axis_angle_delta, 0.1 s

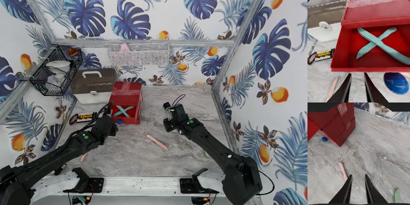R 303 -143 170, 57 30 -76, 46 -89 -1, 29. L 287 185 171, 79 1 -61, -6 -99 -9, 31. Camera -120 -64 872, 63 0 -78, 0 -100 0

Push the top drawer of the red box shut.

right position: -0.5 -0.3 -0.5; rotation: -0.67 0.72 0.18 0.8; gripper: 3.0
left position: 4.3 -1.3 2.7; rotation: -0.74 -0.67 -0.13 8.1; gripper: 3.2
